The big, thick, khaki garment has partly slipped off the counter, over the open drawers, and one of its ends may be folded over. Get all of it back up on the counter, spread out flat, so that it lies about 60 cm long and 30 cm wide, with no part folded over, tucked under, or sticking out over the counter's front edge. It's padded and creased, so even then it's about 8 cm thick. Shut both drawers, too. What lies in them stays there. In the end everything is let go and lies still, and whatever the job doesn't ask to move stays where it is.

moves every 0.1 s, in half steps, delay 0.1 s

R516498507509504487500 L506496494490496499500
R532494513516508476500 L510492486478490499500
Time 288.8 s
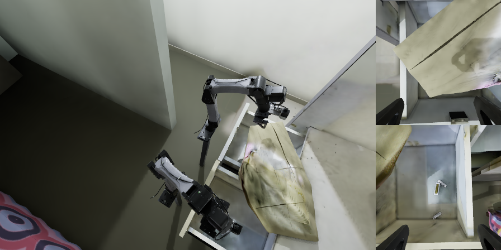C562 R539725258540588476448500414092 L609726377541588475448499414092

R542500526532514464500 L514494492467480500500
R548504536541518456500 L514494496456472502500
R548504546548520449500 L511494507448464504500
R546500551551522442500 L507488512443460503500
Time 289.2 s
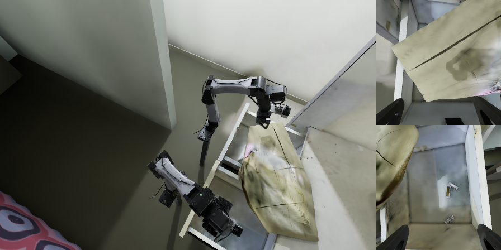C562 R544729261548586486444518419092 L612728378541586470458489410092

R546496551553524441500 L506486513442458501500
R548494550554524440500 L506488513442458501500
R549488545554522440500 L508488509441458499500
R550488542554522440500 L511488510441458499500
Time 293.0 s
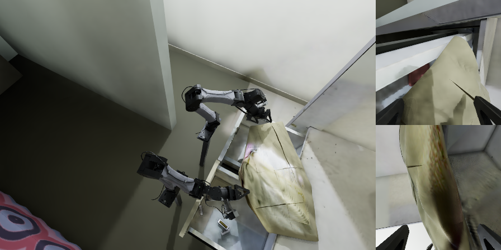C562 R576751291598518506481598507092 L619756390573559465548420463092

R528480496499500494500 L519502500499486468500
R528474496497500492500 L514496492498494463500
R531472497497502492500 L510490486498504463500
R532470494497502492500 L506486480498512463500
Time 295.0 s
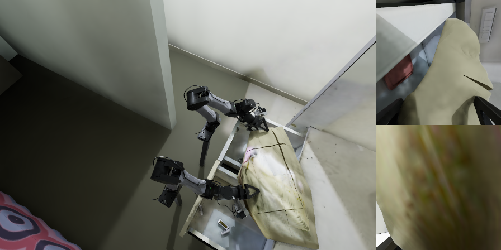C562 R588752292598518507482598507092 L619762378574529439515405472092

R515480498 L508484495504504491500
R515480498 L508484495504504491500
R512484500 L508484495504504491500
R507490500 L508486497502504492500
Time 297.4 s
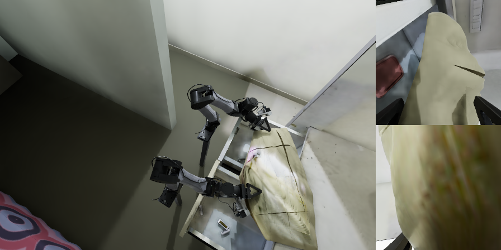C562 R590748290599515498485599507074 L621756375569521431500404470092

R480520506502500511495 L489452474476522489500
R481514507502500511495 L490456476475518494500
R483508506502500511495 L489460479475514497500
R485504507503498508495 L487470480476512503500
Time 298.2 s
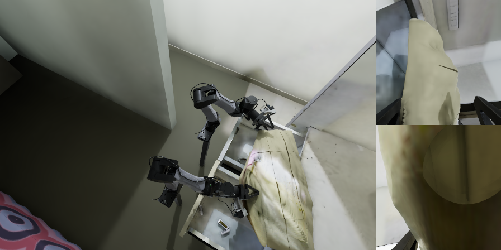C562 R588748289598520495481598508061 L621744372565503424488402485092

R500478514501492497495 L480520479492510514500
R498484515501492497495 L481520481494510513500
R498484515501492497495 L481520481494510513500
R498482515500492496495 L481520481494510513500
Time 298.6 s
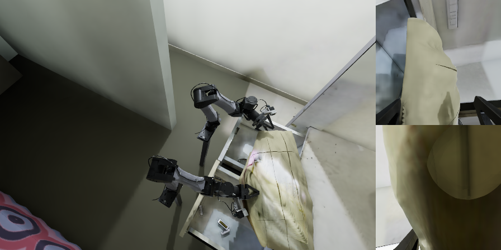C562 R588748289598520494481598508059 L621745371565503424488402486092

R498484515501492497508 L482520483494510513500
R500484514501492497500 L483520485494508513500
R501490516501490497500 L483520485493508511500
R502492515501492497500 L483520485495508510500
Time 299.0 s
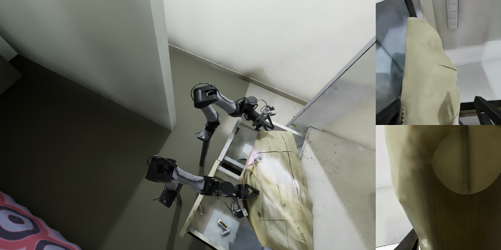C562 R587746289598519494481598508059 L621745371565503424489401487092

R502494515501492497500 L484516486496508509500
R502494515501490497500 L485512488495508508500
R502494515501490497500 L485512488495508508500
R501502516504490502500 L485520488500508514500
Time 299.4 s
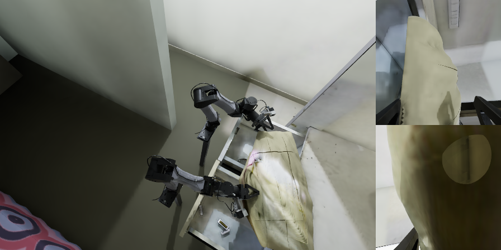C562 R587746289598519494481598508059 L621745371564504424490401487092

R500508519507490507500 L486528490503508520500
R500504519511490510500 L488520489505506523500
R500500519514490510500 L490504488507506519500
R501492516516490511500 L493476488510506512500
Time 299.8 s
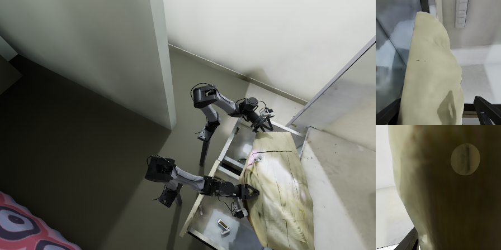C562 R587746289597522495479597510059 L620749370563510423499401487092

R502490515516490511500 L496464490511504510500
R503486512515490512500 L499454491513502509500
R502484511515490512500 L499450491513502509500
R503480508514492510500 L499448491514502508500
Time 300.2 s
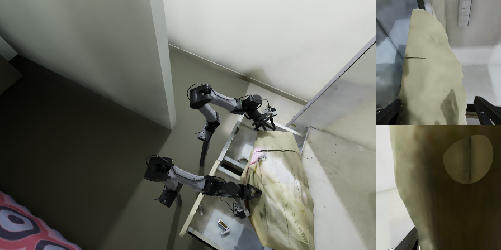C562 R588741289597526497475595517059 L621741369562516423503402482092

R504478507513492509500 L498448489513502506500
R505476504510494505500 L498452489510502505500
R504474500509496504500 L496454490509502504500
R507474496504498500500 L499456494506502499500
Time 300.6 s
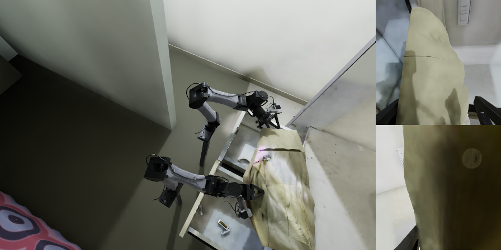C562 R589737289596529500472594521058 L622733367560520423505403478092

R509472492501500494500 L500458496504502495500
R507478493499500494500 L501472497
R507482493499500494500 L500482500
R507484493499500494500 L500490500
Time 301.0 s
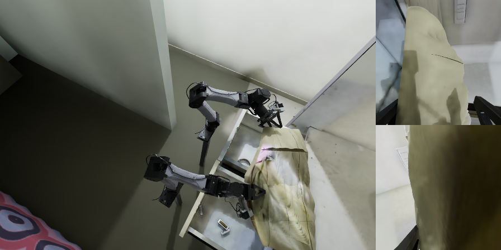C562 R589735289596529501471593521058 L622728366560520422503403477092

R507486493499500494500 L499492503
R507486493499500494500 L501490502
R507486493499500494500 L501490502
R507486493499500494500 L501492502
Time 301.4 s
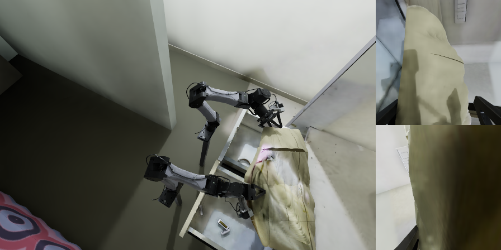C562 R589734289596529501472593521058 L622728366559520422503403477092

R506490494 L501496502
R506492494
R505494497
R505494497
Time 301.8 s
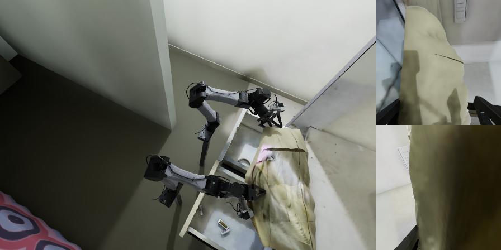C562 R590734289596528502472594521058 L622728366559521422503403476092

R505494497
R503496498
hold
hold
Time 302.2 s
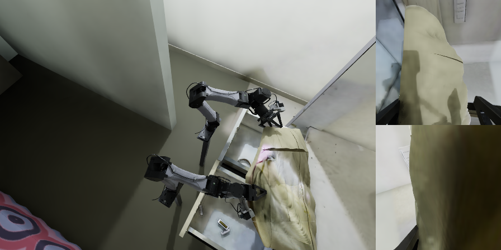C562 R590733289596527501474594521058 L622728366560521422502403476092

hold
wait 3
R500508496500502504500 L506494499500500496500
R502512492501504509500 L514488496499500494500
R508508483500508512500 L528486487500500493500
